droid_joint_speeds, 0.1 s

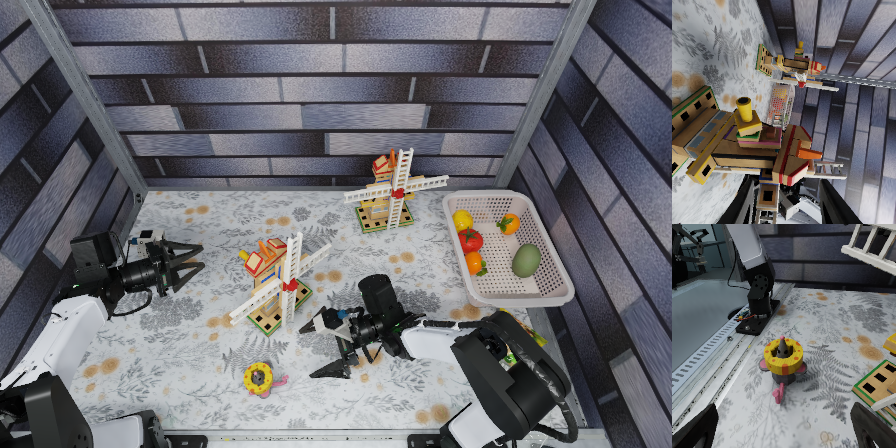R joints 34 88 31 20 -69 -33, 165 -6 116, -28 93 -22, 96 28 -5, 91. L joints 15 73 48 -15 68 -57, 325 232 223, 52 -82 -24, 21 -16 97, 45. Camera -120 -59 874, 64 0 -77, 0 -100 0

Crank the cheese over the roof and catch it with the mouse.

[0.01, 0.01, -0.02, 0.06, 0.01, 0.01, 0.02, 0.00, 0.01, 0.00, 0.00, 0.00, 0.00, 0.51]
